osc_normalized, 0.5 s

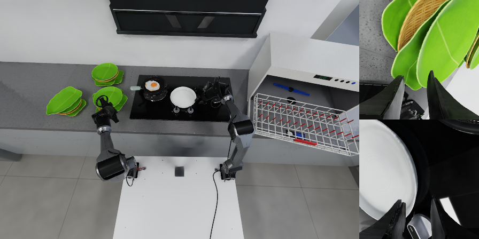R 410 -116 62, 24 41 -88, -46 -75 -48, 27. L 308 409 112, 68 21 -71, 57 45 68, 26. Camera -177 6 865, 48 0 -88, 1 -100 1

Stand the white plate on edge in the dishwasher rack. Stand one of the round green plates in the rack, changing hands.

[-0.001, 0.007, -0.003, 0.000, 0.000, 0.000, 0.47, 0.002, -0.004, 0.008, 0.004, -0.009, -0.009, 0.48]
